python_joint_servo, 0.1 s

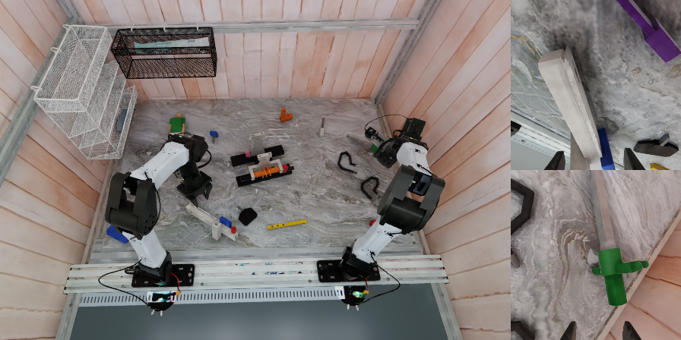R joints -29 103 73 -30 -9 -69, 402 -491 92, 50 -10 -86, 58 -70 42, 34. L joints -19 102 75 -78 12 -62, 233 185 81, -32 -11 -94, 68 -72 -14, 42. Camera -148 -5 966, 49 0 -87, -2 -100 -1
right.servo_j([-0.499, 1.789, 1.274, -0.523, -0.154, -1.210])
right.gripper.move(0.034)
left.servo_j([-0.331, 1.782, 1.318, -1.368, 0.217, -1.090])
left.gripper.move(0.042)

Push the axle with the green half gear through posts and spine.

right.servo_j([-0.527, 1.827, 1.244, -0.367, -0.177, -1.440])
left.servo_j([-0.323, 1.856, 1.297, -1.464, 0.175, -1.269])
left.gripper.move(0.043)
